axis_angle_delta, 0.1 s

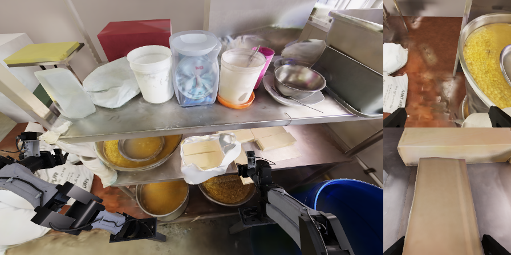R 259 -300 37, 83 4 -56, 5 -100 0, 82. L 274 583 307, 84 -1 -54, 1 -100 2, 92. Camera -101 26 827, 65 -4 -76, -9 -100 -2

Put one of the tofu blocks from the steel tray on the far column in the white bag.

right position: -0.2 0.2 -0.2; rotation: 0.02 0.50 0.87 1.0; gripper: 7.7
left position: 0.0 0.0 0.0
